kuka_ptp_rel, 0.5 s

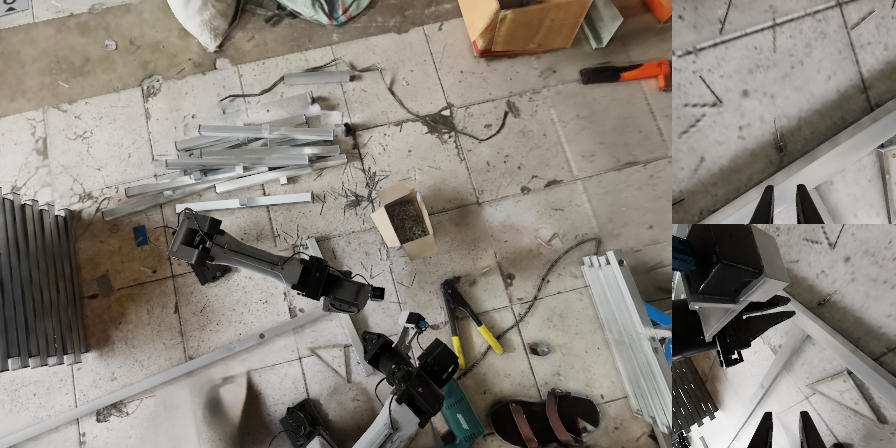R joints 11 92 83 -80 -39 -7, 256 -140 197, -12 63 -77, 27 -73 -63, 19. L joints -51 106 80 -41 2 -13, 271 -38 91, 22 -31 -92, -63 -77 11, 17. Camera 229 -34 1169, 11 16 -98, 84 -54 0

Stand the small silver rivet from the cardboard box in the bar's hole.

R: PTP_REL {A1 0.08, A2 0.28, A3 0.25, A4 -0.17, A5 -0.12, A6 0.04}
R: GRIP(20.0)
L: PTP_REL {A1 -0.97, A2 8.39, A3 11.84, A4 -10.13, A5 -2.56, A6 -6.97}
L: GRIP(15.9)
